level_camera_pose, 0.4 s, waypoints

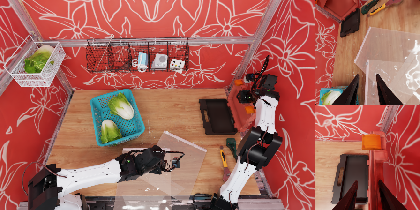R 455 708 602, -1 74 67, 100 0 2, 46. L 22 767 290, 53 69 49, 3 56 -83, 39. Camera 913, -1 79 61, 100 1 0
R614677401499574567600500502046 L505692322553569549503556417039

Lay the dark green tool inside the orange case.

R614656399500573568600498502046 L505692322553569549504556417040
